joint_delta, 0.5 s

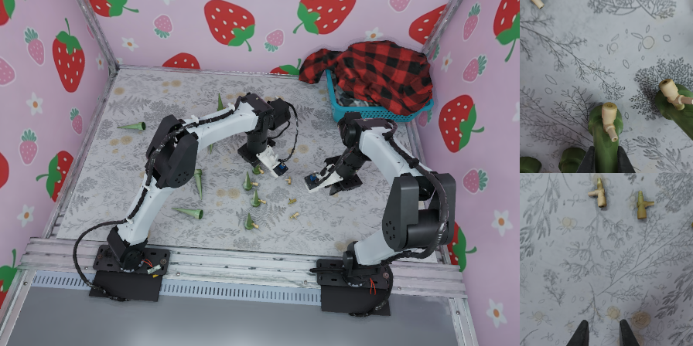R joints 9 85 60 -70 -12 -108, 217 -238 93, -13 19 -97, 90 43 -4, 22. L joints -45 134 117 -74 1 85, 315 -17 51, -2 1 -100, -76 65 2, 16. Camera -186 -38 876, 49 1 -87, 6 -100 2

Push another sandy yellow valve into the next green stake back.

R519492452568526458501 L499511528464499499514
